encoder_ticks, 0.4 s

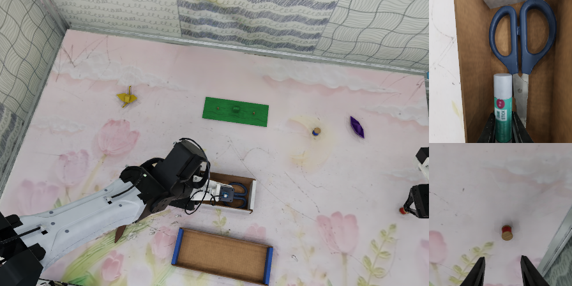R joints -24 109 82 -63 -1 -34, 327 -442 74, -1 1 -100, 18 -98 -1, 41. L joints -35 101 55 -17 3 59, 314 68 31, 30 -33 -89, -95 2 -32, 18. Camera 150 12 767, 35 4 -94, 15 -99 1
1780,3289,2983,1329,2037,1664,41,1655,3199,2673,1854,2086,2718,18

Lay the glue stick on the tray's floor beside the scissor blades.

1780,3289,2983,1329,2037,1664,41,1657,3203,2670,1864,2074,2714,12
